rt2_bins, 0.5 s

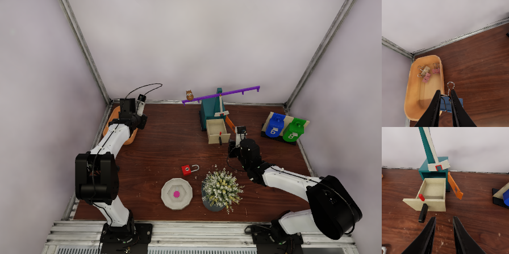R 372 -153 133, 89 13 -43, 14 -99 -2, 29. L 478 306 174, 76 3 -65, -20 -94 -27, 18. Camera -147 63 894, 62 -1 -79, 0 -100 2

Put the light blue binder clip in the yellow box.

0 128 128 128 128 128 128 173 135 177 108 131 133 165 218
